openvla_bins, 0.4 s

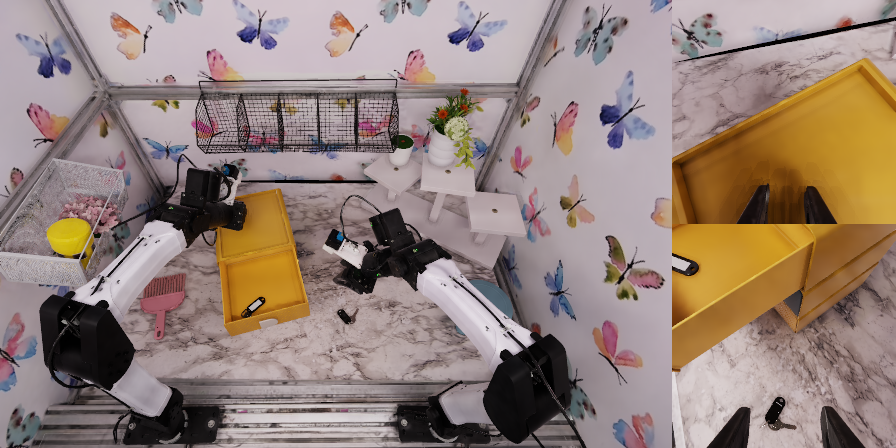R 15 112 783, -65 24 72, 37 -73 58, 45. L -251 -34 865, 18 -11 98, 97 20 -15, 21. Camera 893, 0 -62 -78

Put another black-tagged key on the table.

95 120 108 136 96 84 135 128 128 128 128 128 128 59
